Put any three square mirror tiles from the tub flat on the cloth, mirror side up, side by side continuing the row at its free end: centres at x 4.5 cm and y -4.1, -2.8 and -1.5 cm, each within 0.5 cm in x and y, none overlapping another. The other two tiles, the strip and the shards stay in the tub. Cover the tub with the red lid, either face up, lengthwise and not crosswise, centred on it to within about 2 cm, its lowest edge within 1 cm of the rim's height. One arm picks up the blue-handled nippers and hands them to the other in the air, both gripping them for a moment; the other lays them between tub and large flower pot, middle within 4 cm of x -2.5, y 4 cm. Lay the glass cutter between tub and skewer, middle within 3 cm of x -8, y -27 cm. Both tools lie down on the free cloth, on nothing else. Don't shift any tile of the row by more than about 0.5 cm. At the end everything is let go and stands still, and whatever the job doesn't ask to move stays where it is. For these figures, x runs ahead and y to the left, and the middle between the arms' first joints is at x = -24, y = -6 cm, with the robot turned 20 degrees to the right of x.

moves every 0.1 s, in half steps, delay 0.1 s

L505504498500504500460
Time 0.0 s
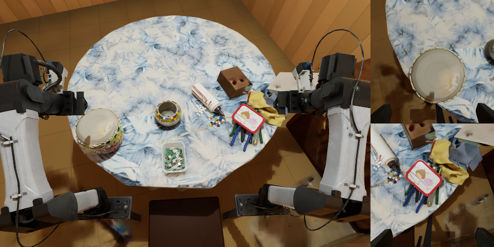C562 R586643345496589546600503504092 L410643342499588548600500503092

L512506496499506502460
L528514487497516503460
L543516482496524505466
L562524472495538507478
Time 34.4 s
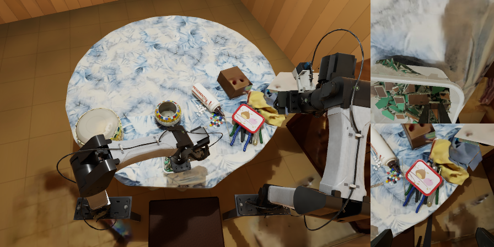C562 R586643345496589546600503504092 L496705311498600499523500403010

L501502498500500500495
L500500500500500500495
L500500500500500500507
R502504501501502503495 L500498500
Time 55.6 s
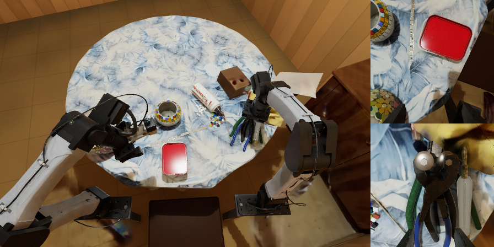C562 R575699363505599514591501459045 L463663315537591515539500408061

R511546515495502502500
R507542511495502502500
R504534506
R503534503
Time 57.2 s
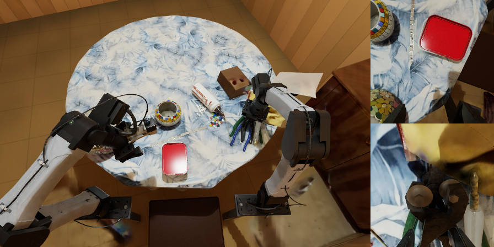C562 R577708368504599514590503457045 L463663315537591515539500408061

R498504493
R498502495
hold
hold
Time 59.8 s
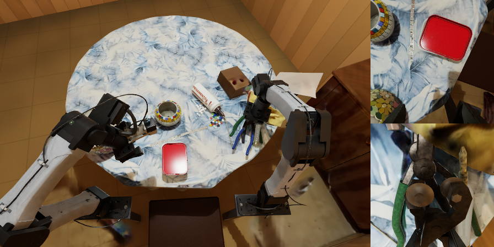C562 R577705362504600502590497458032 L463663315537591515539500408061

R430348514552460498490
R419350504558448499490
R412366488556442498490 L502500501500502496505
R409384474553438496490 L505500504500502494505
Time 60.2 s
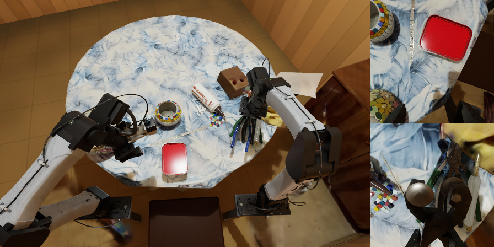C562 R566688361502598522597503476032 L463663315537592515539500408062

R405398468552438494490 L517498506502506484500
R400398464552438494490 L524496511504508474500
R413406469553444507490 L534496511505514463500
R427416477552448522490 L543496510506518455500
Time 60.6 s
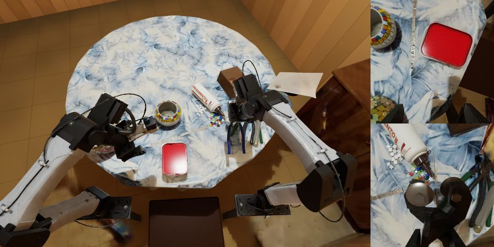C562 R547676353490589544599503515032 L466663318547587518538499407065

R439426479547448533490 L553494512505522446500
R433432473543444538490 L558492509506526440500
R425432467541440543490 L562490506505528436500
R420430463541438545490 L563488503506530434500
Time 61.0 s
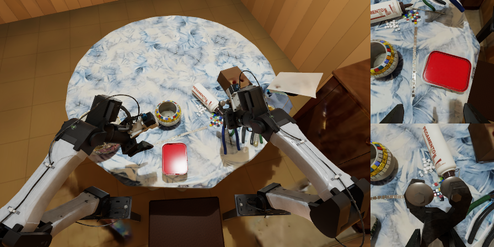C562 R540672350467576555591512539032 L474664323570568520530498405065

R417426460540436547490 L562486500503530435500
R417424460542436548490 L559486497499530434500
R418424456542436548490 L556488498495530434500
R418422450542434548490 L553498496489530438500
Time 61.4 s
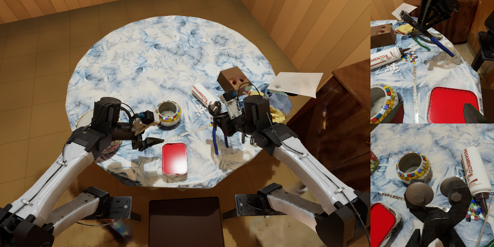C562 R530670347441560554576520562032 L483661328590540518518505402065

R418422445541434550490 L545506494482530446500
R419420442541434550490 L540512491475528452500
R422422436539434549490 L532518489469526463500
R422430434538432546490 L528526489462524475500
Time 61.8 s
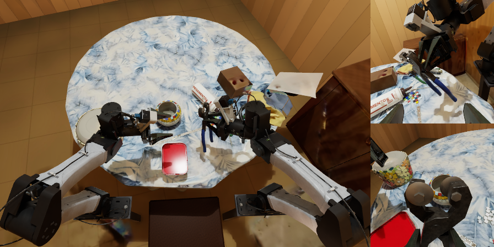C562 R518663342414529543549518585032 L492657331600501507506515401065

R425442433533432542490 L520526493463518486500
R430452431526434538490 L514522497467512492500
R443456436520442531490 L510516497475508497500
R454458442518450526490 L505514498480506501500
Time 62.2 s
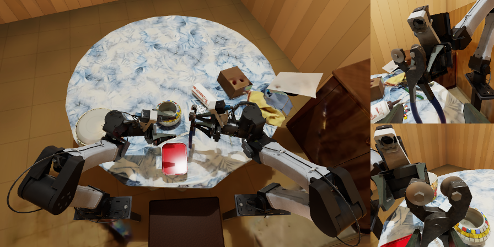C562 R508660338403507523523508597032 L494659331600494501501506400065

R466462453512462519490 L503512499487504501500
R477464464510472514490 L503510499491504501500
R487464472507482511490 L503510499493502502500
R493462480509488510490 L503510499495502502500
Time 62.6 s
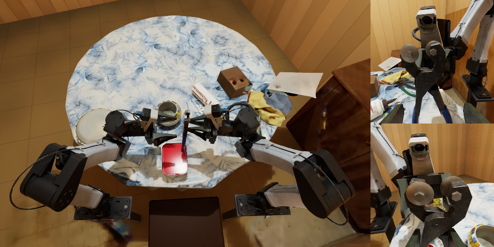C562 R503659333400498507507506600032 L494659331600493500500501400065

R496462483510490508490 L503508499
R497464486510492508490 L501506498
R496464488510492508490 L500504500
R495464490510494508490
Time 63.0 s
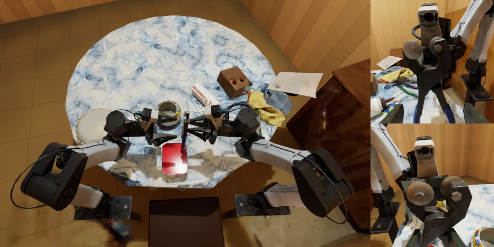C562 R503658332400497505504506600032 L494660331600494499499500400065

R497470492507494505490
R498472495507496505490
R498472499507498505490
R497472501507500505490
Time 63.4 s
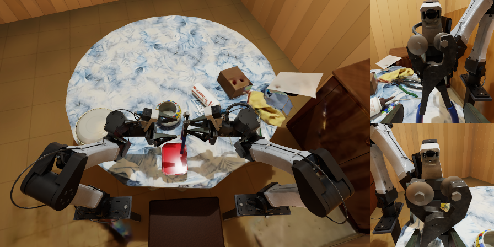C562 R502658330400496502501506600032 L494660330600494499499499400065

R499474502507500505490
R499478502507502505490
R500486500506502502490
R500492500
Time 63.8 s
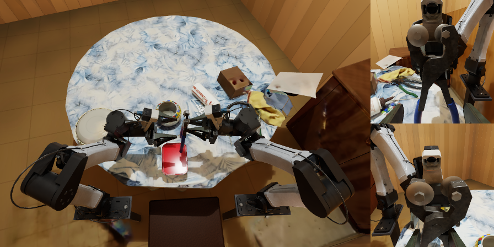C562 R502655330400494501501503600032 L494660330600494499499499400065

R499496502
hold
R501504503
R501504503
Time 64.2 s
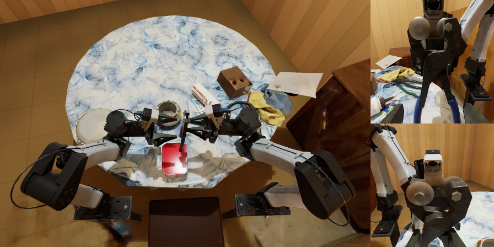C562 R502654330400494501501503600032 L494660330600494499499499400065

hold
hold
hold
L509500499
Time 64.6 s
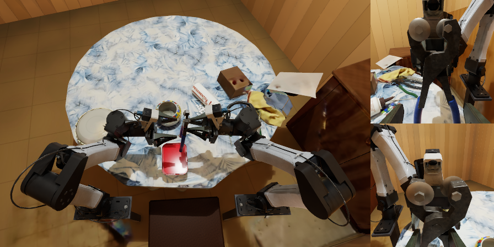C562 R502654330400494501501502600032 L494660330600494499499499400065

L518500498
L530498499
L540494502
L538490508505494498500
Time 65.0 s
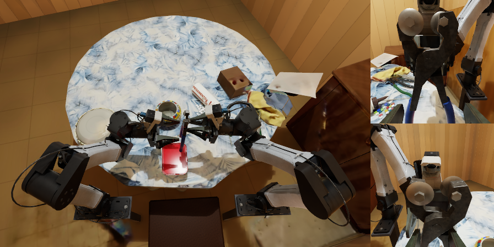C562 R502654330400494501501502600032 L497662328600496496496496400065

L534482517508492497500
L527480512508496497500
L518480509508498497500
L510480508508498495500
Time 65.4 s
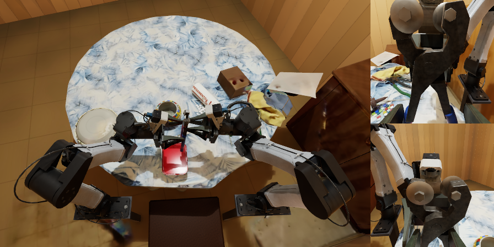C562 R502654331400495502502503600032 L501663329600496498498495400065

L511480506508498497500
L509482505508500497500
L509480505508500497500
L506482507508498497493
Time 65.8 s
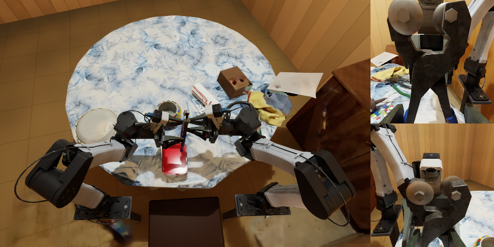C562 R502654331400495501501503600032 L502662329600496498498496400065

L502488505505498498493
L500494504503498497486
L500494504503498499486
L499498502502500501486
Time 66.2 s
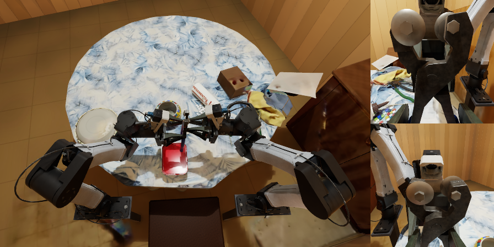C562 R502654330400495501501502600032 L502661330600495499499498400053

L500498500500500500486
L499498497500502500493
L499498497500502500493
L501498498500502500493
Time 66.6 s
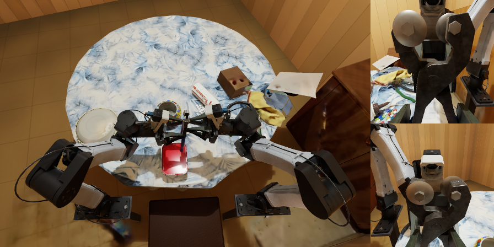C562 R502654330400494501501502600032 L502661330600495499499499400051

hold
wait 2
R500502500499500502516
R500502500498500499516
R500508500494500498510
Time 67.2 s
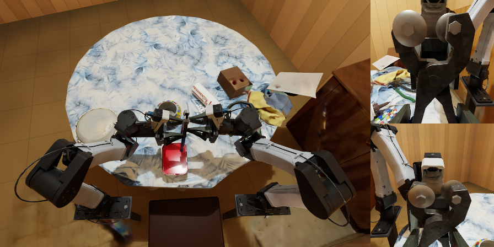C562 R502653331400493502502500600041 L503661330600495499499498400051

R498514499493498497500 L498496499
R498514499494498498500 L498494499
R498514499494498498500 L500496500
R506514500494498498500 L500496500
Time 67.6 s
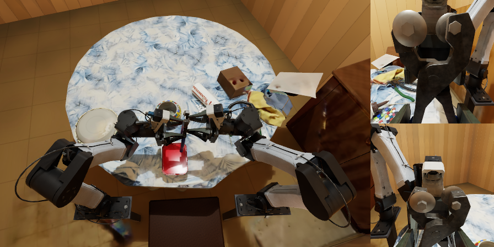C562 R502652331400493502502500600046 L503661330600495498498498400051

R515514499495498496500 L499496502
R533514498
R551514496
R557516491494502493500 L497498497501500503490
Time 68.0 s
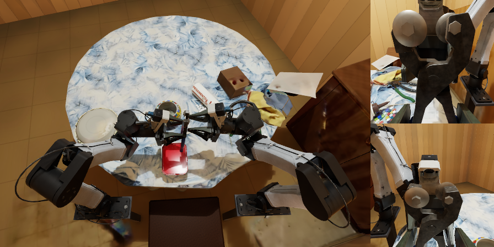C562 R505652332400493504504500600046 L503661330600495498498498400051

R554526486490504488500 L493500495502502507490
R554532488484516479500 L484498485504508517490
R557532491487526472500 L475482476516514521490
R561528497495534468500 L461464466531524525490
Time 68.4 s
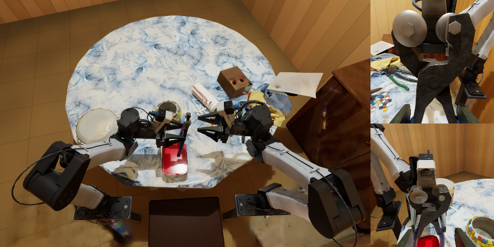C562 R514657331401506511512517598046 L501668328600509496497484401051

R565520514503540465500 L454454459543532529490
R567514527504546461500 L447456452553542529490
R567506532506546457500 L447456452564552524490
R569506532504548456500 L447468461567558521490
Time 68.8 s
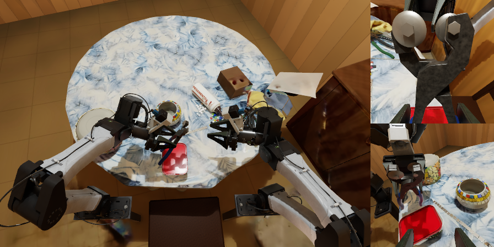C562 R523662330408528527534524591046 L493668321592535482491474404051

R572510536502548454500 L445494471563558526490
R577516540498550454500 L445518481563560526490
R579520540494550453500 L445530486560558527490
R581524539492550452500 L444540483553558529490
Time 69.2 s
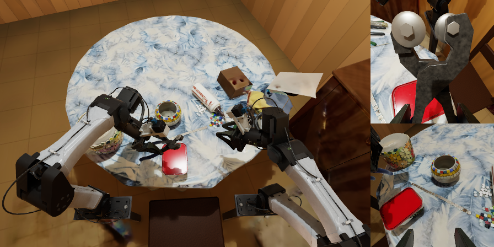C562 R535666333429554545562518576046 L482669314572562468464493407051

R581524539491550452500 L439546479546556532490
R585532541485552456491 L436552476538554536490
R585536541478552462491 L435556473535552539490
R591544541469552480491 L434560471531550542490
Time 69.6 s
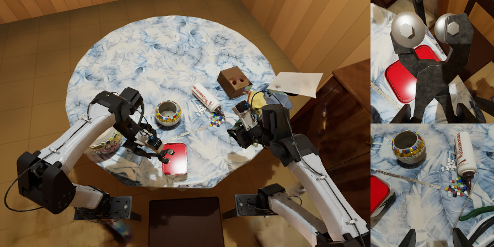C562 R547671337457573553582507557038 L473677313548582470441505419051

R598546546463552495500 L432564466528548545490
R602552547459552506500 L434572466526542544490
R594554546456546513500 L439578475526534540490
R587556546456544520500 L448582485521526534490
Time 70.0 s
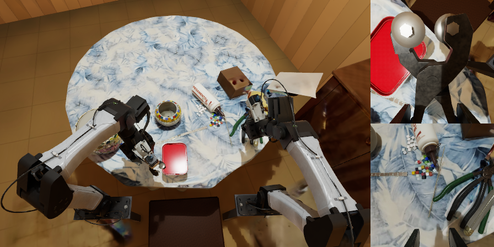C562 R565681345475586545595513527033 L465688311523595478424503435051

R582556548457542522500 L454584487518518530490
R578556549459542523500 L463566486512514524490
R577556551459542523500 L467546481506510519490
R568556545462540522500 L473524481501506513490
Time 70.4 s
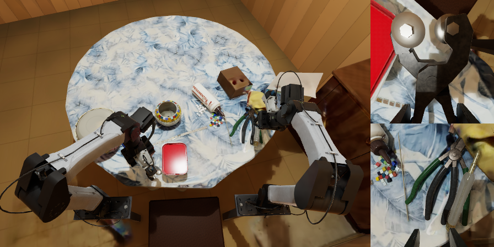C562 R579690352478593530597523500033 L462698312512598487419502441051

R559556542466538521500 L479514481499504508490
R537558533478524517500 L481508478495502507490
R522560527491514514500 L483508477494502504490
R506550517496506509500 L483508477494502504490
